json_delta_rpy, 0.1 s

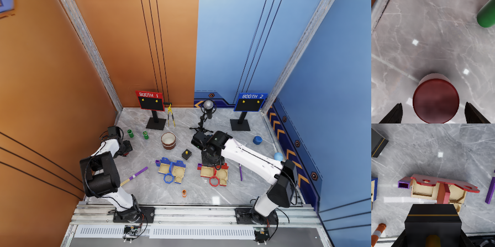R 213 -84 166, 17 -9 -98, 3 -99 10, 51. L 337 438 48, 33 19 -93, 50 -87 0, 72. Camera -122 41 892, 63 1 -78, 1 -100 -1

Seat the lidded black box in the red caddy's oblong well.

{"right": {"position": {"x": -0.6, "y": 1.4, "z": -2.6}, "rotation": {"roll": -0.2, "pitch": 0.0, "yaw": -0.2}, "grip": 0.47}, "left": {"grip": 0.76}}
